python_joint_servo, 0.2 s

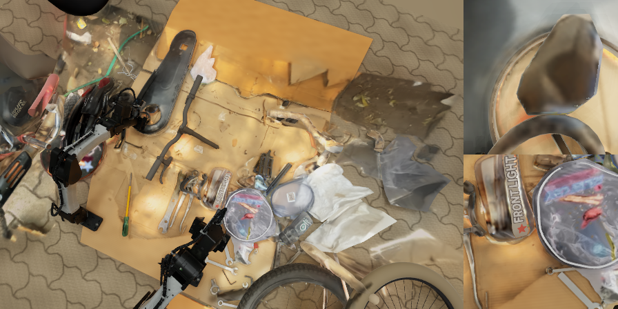R joints -14 78 97 -83 -5 -10, 277 -332 294, 45 -2 -89, -4 -100 0, 94. L joints -1 133 102 -26 1 1, 573 266 31, 54 -2 -84, -3 -100 0, 70. Camera 374 -357 1244, 18 9 -98, 45 -90 0
right.servo_j([-0.238, 1.354, 1.693, -1.452, -0.090, -0.181])
right.gripper.move(0.094)
left.servo_j([-0.019, 2.324, 1.785, -0.453, 0.010, 0.009])
left.gripper.move(0.070)

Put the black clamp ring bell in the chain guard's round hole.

left.servo_j([-0.018, 2.334, 1.793, -0.452, 0.011, 0.010])
left.gripper.move(0.081)
